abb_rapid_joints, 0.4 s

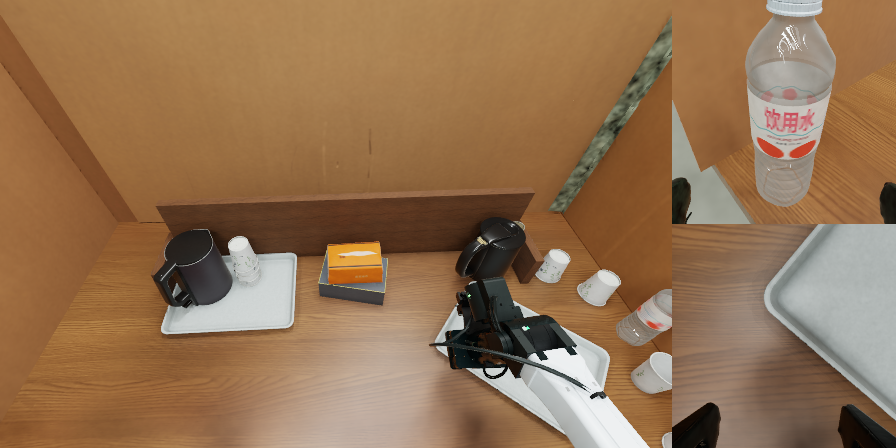R joints 8 62 50 -60 2 7, 220 -227 152, 32 0 -95, 1 -100 1, 54. L joints 116 98 45 14 64 34, -29 644 143, 65 70 -28, 74 -67 5, 87. Camera -43 31 820, 69 0 -73, -2 -100 -2
T_ROB_R: MoveAbsJ [8.3,61.6,49.6,-59.8,2.4,6.6], vmax, fine, tool0;
T_ROB_R: g_MoveTo 54.5;
T_ROB_L: MoveAbsJ [116.5,98.5,44.7,14.3,63.9,34.3], vmax, fine, tool0;
T_ROB_L: g_MoveTo 87.2;

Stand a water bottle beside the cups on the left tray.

T_ROB_R: g_MoveTo 54.0;
T_ROB_L: MoveAbsJ [113.2,101.6,47.1,19.9,63.2,30.8], vmax, fine, tool0;
T_ROB_L: g_MoveTo 88.0;
